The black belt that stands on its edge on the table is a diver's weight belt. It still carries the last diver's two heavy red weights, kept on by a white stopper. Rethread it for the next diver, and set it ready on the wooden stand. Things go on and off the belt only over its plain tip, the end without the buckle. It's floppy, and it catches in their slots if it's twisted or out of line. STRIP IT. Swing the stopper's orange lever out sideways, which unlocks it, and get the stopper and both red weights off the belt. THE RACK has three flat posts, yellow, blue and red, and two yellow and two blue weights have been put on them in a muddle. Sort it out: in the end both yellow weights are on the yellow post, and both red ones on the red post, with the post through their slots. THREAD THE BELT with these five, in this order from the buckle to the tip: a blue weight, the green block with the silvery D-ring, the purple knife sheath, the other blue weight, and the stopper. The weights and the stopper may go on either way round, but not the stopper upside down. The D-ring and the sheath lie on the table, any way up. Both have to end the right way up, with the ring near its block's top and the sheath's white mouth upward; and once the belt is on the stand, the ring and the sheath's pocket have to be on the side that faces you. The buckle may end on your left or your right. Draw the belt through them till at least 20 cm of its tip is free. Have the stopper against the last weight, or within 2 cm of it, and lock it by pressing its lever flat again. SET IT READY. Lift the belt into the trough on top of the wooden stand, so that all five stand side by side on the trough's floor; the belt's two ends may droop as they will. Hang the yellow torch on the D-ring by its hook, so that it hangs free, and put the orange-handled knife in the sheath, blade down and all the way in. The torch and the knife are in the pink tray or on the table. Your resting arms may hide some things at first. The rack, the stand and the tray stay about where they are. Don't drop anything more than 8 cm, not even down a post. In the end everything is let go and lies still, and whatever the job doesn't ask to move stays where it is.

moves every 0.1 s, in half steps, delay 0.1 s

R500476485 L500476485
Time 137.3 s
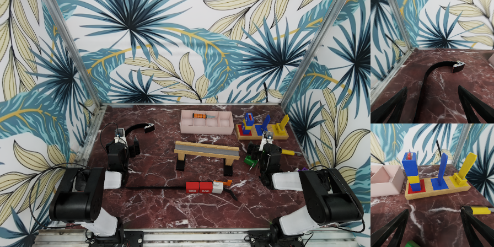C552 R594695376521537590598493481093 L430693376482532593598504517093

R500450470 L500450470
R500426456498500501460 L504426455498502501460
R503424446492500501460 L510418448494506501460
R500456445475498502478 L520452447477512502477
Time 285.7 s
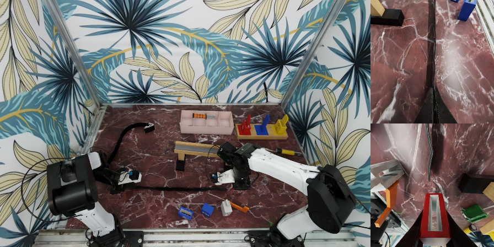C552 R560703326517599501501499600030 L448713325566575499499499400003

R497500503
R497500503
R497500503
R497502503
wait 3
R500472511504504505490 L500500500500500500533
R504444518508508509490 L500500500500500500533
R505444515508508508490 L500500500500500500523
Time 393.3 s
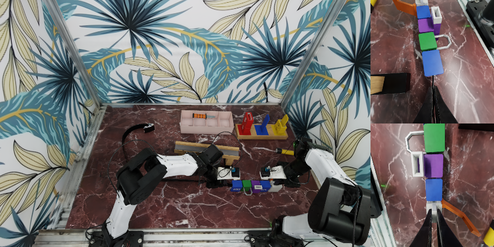C552 R599701329479598499501501600008 L548710329566574488484499401004

L497504497
L497502497
L497502499
L497502497
L497502497
L497504497
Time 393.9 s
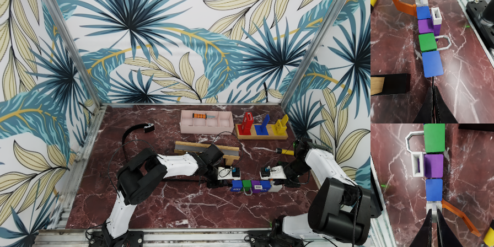C552 R599701329479598499501501600008 L548710329566574488484499401004

hold
hold
hold
L499502498499498503526
L500502500500498500526
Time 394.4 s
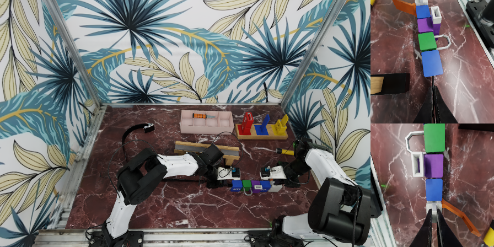C552 R599701329479598499501501600008 L548711328565575488484498401010

L500500500500500500519
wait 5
L478502501501494506500
L456504500502486514500
L430508496503480523500
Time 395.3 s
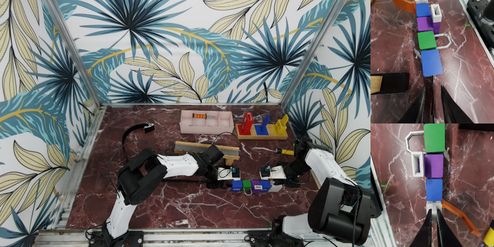C552 R599701329479598499501501600008 L547712328564576489486498401029

L412502493504474529500
L405490498505478522500
L400488502505482515500
L409494501503486512500
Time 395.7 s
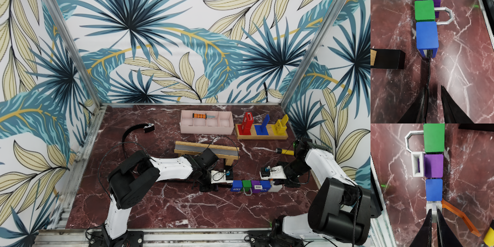C552 R599701329479598499501501600008 L535713326555583496495498400029

L408498504501490508500
L413498501502496505500
L435494500
L462490499
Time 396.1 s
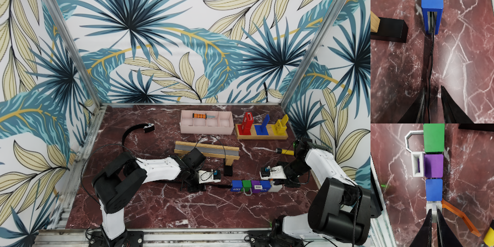C552 R599701328479598499501501600008 L521714327551586498501498400029

L487488495
L492490492
L492490492
L492492492501502497471
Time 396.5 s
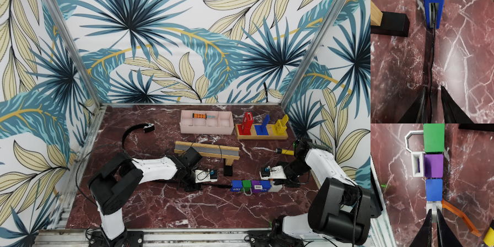C552 R599701328479598499501501600008 L521713328552586499500499400029

L495494493499502498471
L497498497499500498488
hold
hold
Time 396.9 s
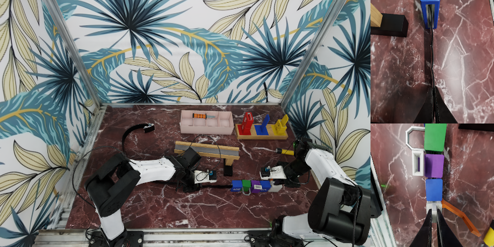C552 R599701328479598499501501600008 L520713327552585499499499400004

hold
L518496501
L535492500
L533492501
L544492505
L544500507
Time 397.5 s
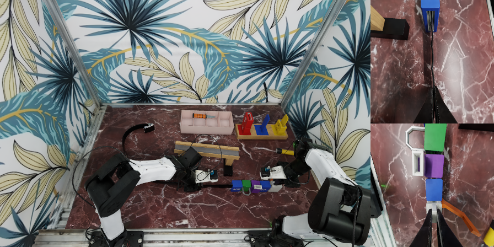C552 R599701328479598499501501600008 L522711327553585499499499400004

L549502507
L538502507
L534500509
L533500510
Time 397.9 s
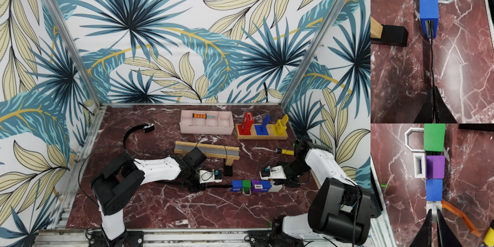C552 R599701328479598499501501600008 L525712326553585498499498400004

L537502510
L539502509
L539502509
L534502509
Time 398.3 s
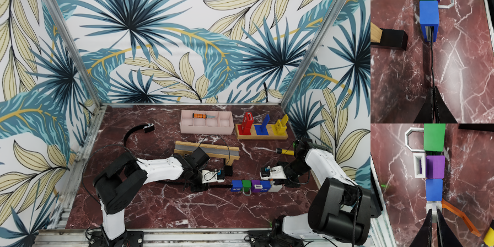C552 R599701328479598499501501600008 L529711326553585497499498400004

L528502509
L522502510
L520502511
L520502511
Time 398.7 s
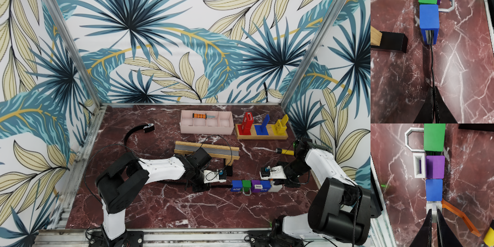C552 R599701328479598499501501600008 L530711326553585498499498400004

L517502508
L509502505
L504502505
L502502504
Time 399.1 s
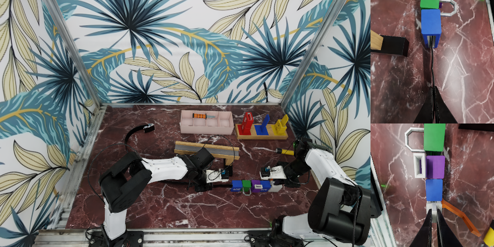C552 R599701328479598499501501600008 L532712327552585499500499400004

L502500504
hold
hold
hold
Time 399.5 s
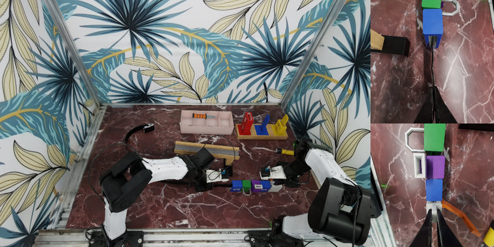C552 R599701328479598499501501600008 L532712327552585499500499400004

hold
L520500500
L539502500
L555502500
L553502496
L534502498
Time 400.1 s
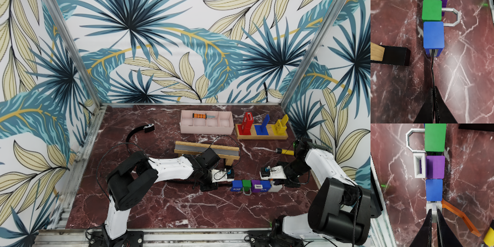C552 R599701328479598499501501600008 L540712328553585500499501400004

L527500497
L524502496
L524502496
L523502497
